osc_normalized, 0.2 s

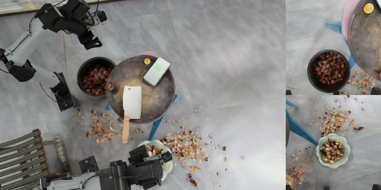R 277 -289 581, 47 1 -88, 1 -100 0, 92. L 279 292 581, 47 -1 -88, 2 -100 2, 92. Camera 250 -275 1468, 12 26 -96, 91 -41 0

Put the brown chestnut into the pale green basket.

[-0.009, 0.074, 0.000, -0.005, 0.008, 0.024, -1.00, 0.000, 0.000, 0.000, 0.000, 0.000, 0.000, -1.00]
